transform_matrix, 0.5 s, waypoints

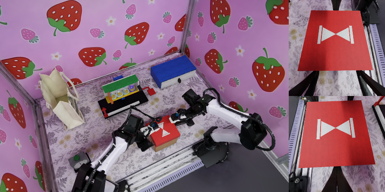R 156 -159 112, 5 65 -76, 100 -5 2, 0. L 155 13 120, 0 -62 -79, -100 2 -1, 89. Camera -185 196 1096, 50 -24 -83, -43 -90 -1
right matrix: 0.026 0.999 0.046 0.156 0.759 -0.049 0.649 -0.159 0.651 0.018 -0.759 0.112; gripper: 0.000
left matrix: -0.017 -1.000 -0.003 0.155 -0.785 0.015 -0.619 0.013 0.619 -0.009 -0.785 0.120; gripper: 0.089

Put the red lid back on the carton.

right matrix: 0.033 0.999 0.014 0.150 0.730 -0.034 0.683 -0.177 0.683 -0.012 -0.730 0.121
left matrix: -0.015 -1.000 -0.019 0.154 -0.785 0.024 -0.620 0.044 0.620 0.006 -0.785 0.120; gripper: 0.090
